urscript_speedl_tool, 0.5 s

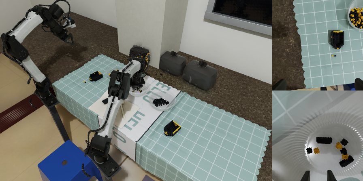R -5 878 940, -9 99 12, 94 4 34, 23. L -443 611 1126, 33 89 31, 71 -2 -70, 94. Camera 921, 0 69 73, 100 0 0

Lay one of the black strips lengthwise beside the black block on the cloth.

speedl(in_tool([-0.002, -0.025, 0.009, -0.07, -0.08, 1.22]), a=5) # right
rq_move(195) # right
speedl(in_tool([0.000, 0.000, 0.000, 0.00, 0.00, 0.00]), a=5) # left
rq_move(0) # left
